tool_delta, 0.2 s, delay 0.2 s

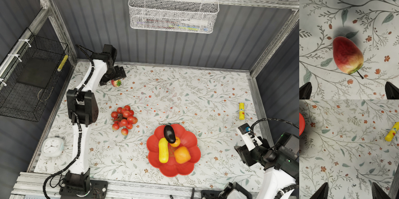R 388 731 245, -10 79 60, 88 -21 42, 58. L -190 819 648, 5 96 29, 94 -15 32, 96. Camera 905, 1 84 54, 100 -1 0

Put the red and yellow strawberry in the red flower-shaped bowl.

R507491501504506496501 L502502497499501500500
